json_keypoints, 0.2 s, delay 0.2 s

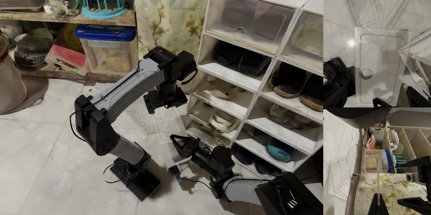R 146 252 155, -5 100 8, -5 -8 100, 2. L 183 330 226, 15 18 -97, 88 -47 5, 90. Camera -196 5 786, 50 45 -74, 67 -74 0
{"right": {"points": [151.6, 133.0, 146.0, 146.0, 253.3, 144.1, 145.0, 251.6, 165.9]}, "left": {"points": [164.6, 308.8, 342.9, 231.2, 304.3, 229.0, 134.3, 356.0, 223.4]}}

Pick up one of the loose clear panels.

{"right": {"points": [151.2, 135.7, 119.4, 138.9, 255.0, 108.6, 139.1, 255.2, 128.6]}, "left": {"points": [179.6, 314.1, 319.2, 236.5, 294.5, 201.5, 139.0, 347.6, 197.9]}}
